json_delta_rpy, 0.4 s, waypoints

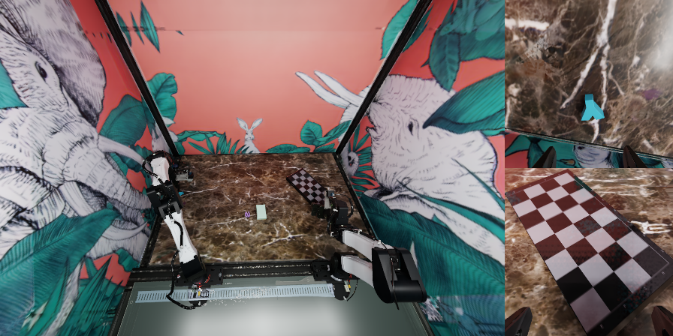R 301 -313 71, 81 -7 -58, -7 -100 2, 96. L 432 492 68, -2 -1 -100, -96 -29 2, 56. Camera -116 87 906, 63 -3 -77, -4 -100 1

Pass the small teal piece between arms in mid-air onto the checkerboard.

{"right": {"position": {"x": 0.0, "y": 0.0, "z": 0.1}}, "left": {"position": {"x": -4.8, "y": -2.2, "z": -50.7}, "rotation": {"roll": 0.1, "pitch": -0.3, "yaw": 0.0}, "grip": 0.57}}
